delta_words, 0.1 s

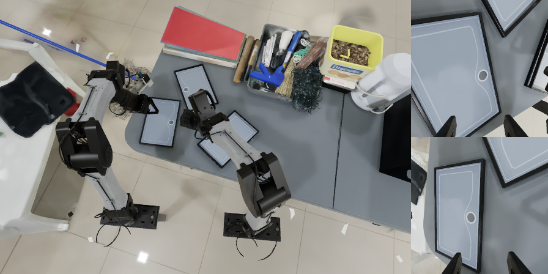R -61 808 370, -45 80 40, 86 51 -5, 48. L -203 799 405, 54 84 3, 80 -50 -32, 49. Camera 902, 1 94 35, 100 -1 0

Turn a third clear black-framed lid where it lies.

R left 33 down 11 away 15 tipaway 3 ccw 5 open 1 L left 33 down 24 away 7 tipnear 3 ccw 5 tipleft 3 close 1
